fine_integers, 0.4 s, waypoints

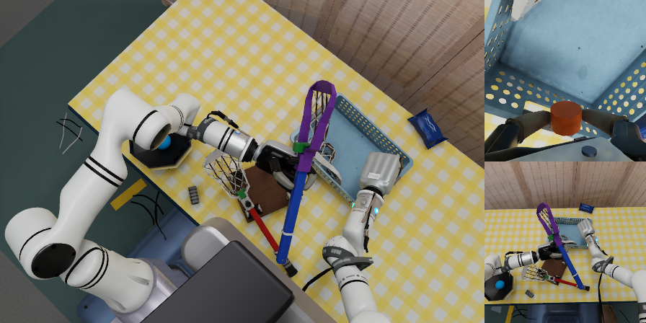R 608 -153 107, 22 -19 -96, 87 48 10, 30, tips -10 74 128, -9 128 135, -15 89 80, -33 88 75, -52 93 72. L 383 -17 341, -46 -66 59, 63 -71 -31, 20, tips -7 79 128, -5 124 136, 5 90 80, 22 91 75, 41 97 72. Camera 210 -18 1110, 17 16 -97, 67 -74 0
60813,-15339,10660,14665,24398,-768,3015,-1034,7416,12834,-888,12770,13538,-1549,8870,8037,-3331,8786,7542,-5236,9332,7222,38261,-1706,34050,9515,7710,-23305,2047,-673,7890,12781,-479,12429,13557,459,9032,8003,2241,9119,7519,4102,9726,7225

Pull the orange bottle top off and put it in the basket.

60761,-15288,7451,14645,24431,-813,0,-1033,7401,12838,-888,12757,13535,-1548,8870,8035,-3327,8787,7528,-5236,9332,7222,38250,-1708,34033,9519,7706,-23302,0,-674,7844,12794,-479,12417,13553,458,9032,8002,2241,9119,7519,4101,9726,7225
